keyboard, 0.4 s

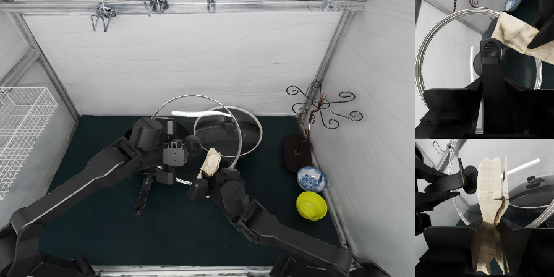R -2 654 409, -48 22 85, 80 50 33, 17. L -81 578 459, 51 55 66, -2 78 -63, 24. Camera 890, 0 76 65, 100 0 0

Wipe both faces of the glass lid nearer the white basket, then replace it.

R> d8 r17 w7 k2 e1 l3 x17 L> d1 r4 w1 x24
